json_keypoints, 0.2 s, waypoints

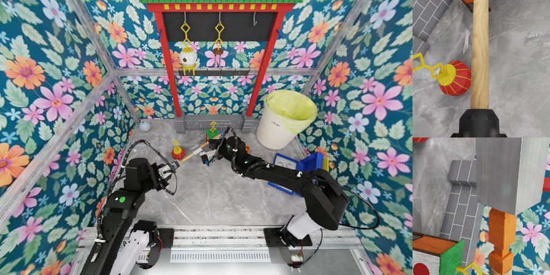R 391 36 210, 73 62 -30, 22 20 95, 11. L 239 225 208, 70 -38 -61, -70 -54 -46, 24. Camera -46 62 799, 62 0 -78, 0 -100 0
{"right": {"points": [303.2, -38.1, 245.5, 387.2, 32.6, 194.6, 394.2, 38.9, 224.5]}, "left": {"points": [155.5, 270.9, 281.2, 223.6, 213.2, 198.0, 254.3, 236.9, 218.2]}}

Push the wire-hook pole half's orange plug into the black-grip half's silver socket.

{"right": {"points": [300.2, -34.5, 248.2, 383.1, 41.3, 204.7, 387.3, 45.1, 223.9]}, "left": {"points": [156.6, 273.3, 280.7, 234.9, 224.8, 203.2, 248.6, 235.9, 212.6]}}
